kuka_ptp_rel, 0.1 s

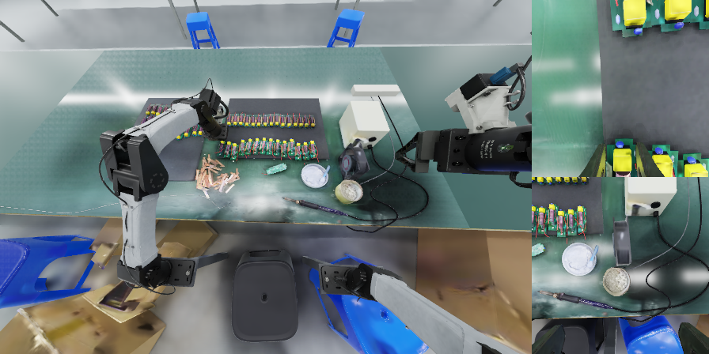R joints -13 76 98 -84 -5 -11, 271 -356 323, 48 -2 -88, -1 -100 1, 92. L joints -13 144 124 -53 -3 -9, 544 196 31, 31 -1 -95, -6 -100 -1, 26. Camera 94 -43 591, 41 4 -91, 3 -100 -3

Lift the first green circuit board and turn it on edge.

L: PTP_REL {A1 -0.08, A2 -0.01, A3 0.07, A4 -0.08, A5 -0.18, A6 -0.14}
L: GRIP(25.2)
